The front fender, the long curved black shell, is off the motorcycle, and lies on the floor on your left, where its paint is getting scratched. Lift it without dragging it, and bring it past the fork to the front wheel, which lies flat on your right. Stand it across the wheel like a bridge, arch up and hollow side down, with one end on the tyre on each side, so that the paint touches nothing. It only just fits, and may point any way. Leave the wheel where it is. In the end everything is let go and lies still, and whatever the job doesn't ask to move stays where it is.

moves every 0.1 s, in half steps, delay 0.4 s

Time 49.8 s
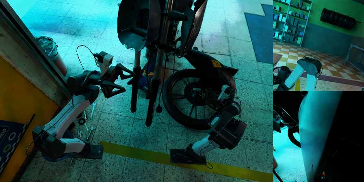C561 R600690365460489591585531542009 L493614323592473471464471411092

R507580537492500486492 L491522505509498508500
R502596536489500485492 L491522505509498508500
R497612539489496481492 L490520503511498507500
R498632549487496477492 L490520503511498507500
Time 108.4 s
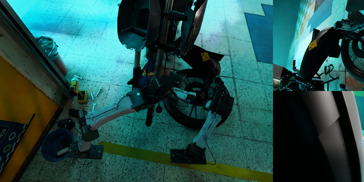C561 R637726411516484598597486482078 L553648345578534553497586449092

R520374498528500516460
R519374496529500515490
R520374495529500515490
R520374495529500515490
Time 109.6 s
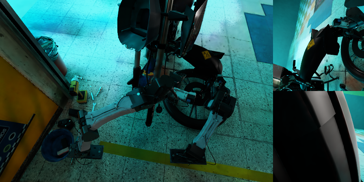C561 R639723410516485598597486482075 L553648345578534553497586449092

R484460504512488514460
R481462506512486514460
R481460506512486514460
R492472502507494505490
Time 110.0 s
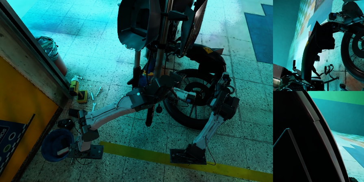C561 R645712409523478595596488474065 L553648345578534553497586449092

R502484499503500498490
R510484497
R512484498
R519484494
R527486491
R523488492
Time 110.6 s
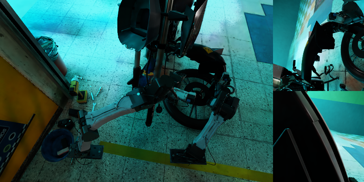C561 R645712409523478595596488474065 L553648345578534553497586449092

R524492489
R525492488503498505490
R518486492506496503460
R510484497507494501460
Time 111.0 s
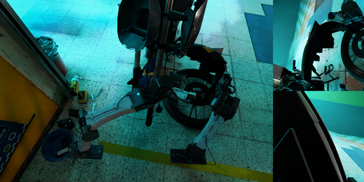C561 R646711409523477595596486474063 L553648345578534553497586449092

R505482501507492501460
R505482501507494496460
R500486504505494497460
R498488504505494497460
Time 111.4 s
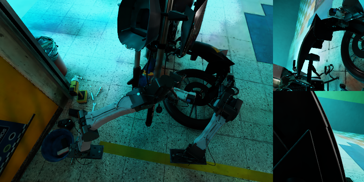C561 R652712407525480595595488472054 L553648345578534553497586449092

R496490505505494497490
R496488505505494497490
R496488505505494497490
R496488505506496499490
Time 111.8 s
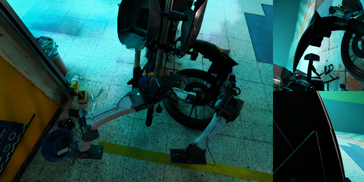C561 R653712406525479595595489472052 L553648345578534553497586449092

R496488505506496499490
R496488505506496499490
R516484500506496499490
R535478496504496500490
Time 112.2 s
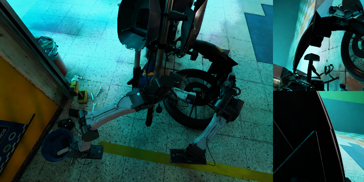C561 R653712406524479595596489473052 L553648345578534553497586449092

R553472488504498502490
R564470482
R564466480505496501490
R560458480507494501490
R554462481506490499490
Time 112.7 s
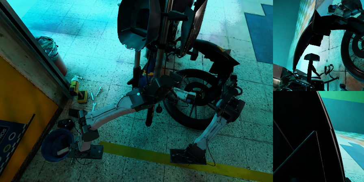C561 R657711406524480595596489474052 L553648345578534553497586449092

R549468481504488500490
R548472480505486497490
R548480475505486497490
R548488471502486496490
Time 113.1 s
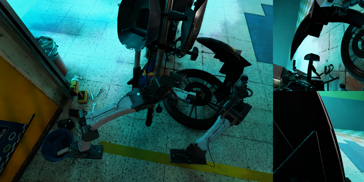C561 R670708401528481594595492471052 L553648345578534553497586449092

R547494469500486496490
R545498465501484493490
R541498463500484488490
R531508462499484482490
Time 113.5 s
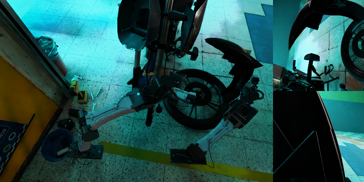C561 R680703396525479595596492473052 L553648345578534553497586449092

R522518462497484479490
R509528467497486474490
R500532475498486471490
R490534483498488469490
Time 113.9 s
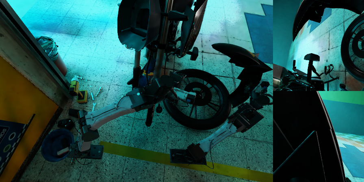C561 R690702388521479596596488476052 L553648345578534553497586449092

R487536489498490469490
R484538493498494469490
R485540495498496469490
R484544500499498470490
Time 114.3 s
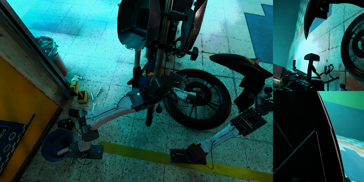C561 R694705381513478597596477482052 L553648345578534553497586449092

R481546504499500470490
R476548511500502472490
R473548518500502472490
R469552522500504472490
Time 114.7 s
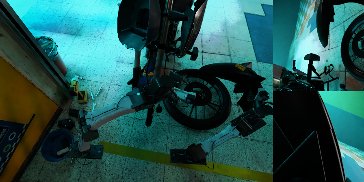C561 R691710380504477597591461487052 L553648345578534553497586449092

R459558533500502475490
R449562540500502475490
R442566544499500478490
R442566547497500479490
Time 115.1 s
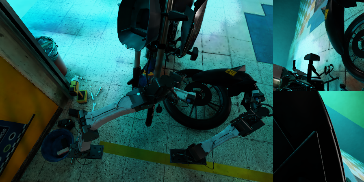C561 R688714379500477597584447487052 L553648345578534553497586449092

R443566549496500481490
R442560551497498483490
R441556554496498484490
R442552556495496487490
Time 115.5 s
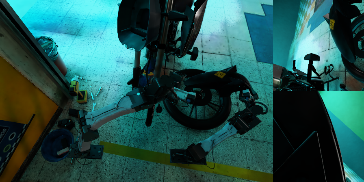C561 R681718385495477597574433488052 L553648345578534553497586449092

R442546556495496487490
R441544554498494488490
R441542554498494488490
R442538556498492488490
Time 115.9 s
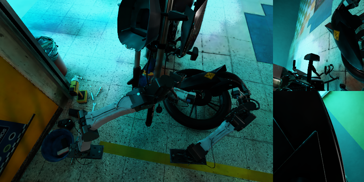C561 R672723393488479597565424492052 L553648345578534553497586449092

R444530555498492485490
R458518540502496487490
R462514535502496487490
R467516530501496490490
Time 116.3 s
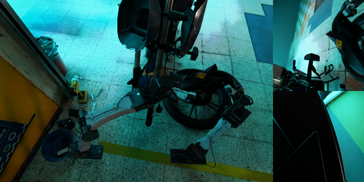C561 R663727401481482597560420497052 L553648345578534553497586449092

R467518530501496493490
R467518528501496493490
R469520527
R472520523500496496490
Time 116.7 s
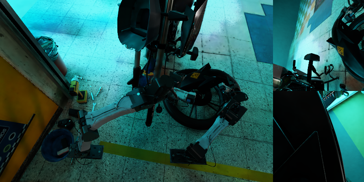C561 R656728407475484596554416500052 L553648345578534553497586449092

R477520520
R477520520
R477520520499498498490
R475518521499498498490
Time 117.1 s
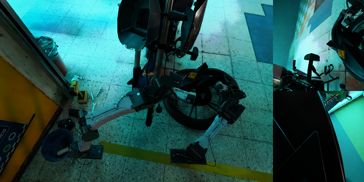C561 R652728410473485595550414501052 L553648345578534553497586449092

R480516518
R486514515
R491514512
R492514509
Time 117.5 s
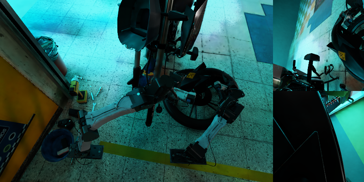C561 R650729412471486595549413502052 L553648345578534553497586449092

R493516508
R493516508
R492516509
R492516509
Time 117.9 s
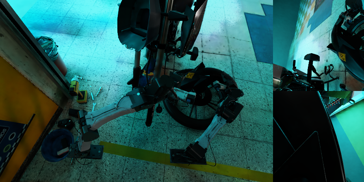C561 R649729413470486594547412502052 L553648345578534553497586449092

R492530507504498502490
R493542504506496503490
R493556499507494505490
R493562495505492509490
R491546496502494508490
R492536498502494508490
R498526497506496506490
R501524497506498506490
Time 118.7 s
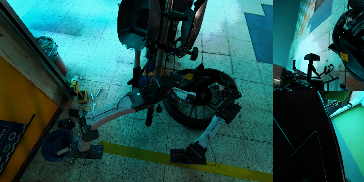C561 R648733413468482593545411498052 L553648345578534553497586449092

R501528497503500510490
R502530496501502511490
R505528497503502510490
R507526496504502507490
